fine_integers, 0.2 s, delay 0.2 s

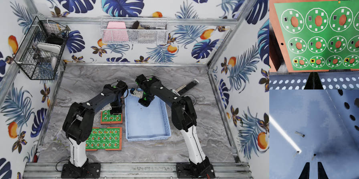R 396 -47 36, 3 4 -100, 84 -54 0, 15. L 326 128 60, 1 -4 -100, 100 0 1, 2. Camera -110 43 981, 55 -2 -84, 0 -100 2
39622,-4737,3608,-27352,-15055,-661,1491,32634,12773,6029,21928,22023,-281,191

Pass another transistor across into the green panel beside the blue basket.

38982,-5266,1894,-27556,-15169,170,1514,32525,13396,5221,22237,22340,-66,0
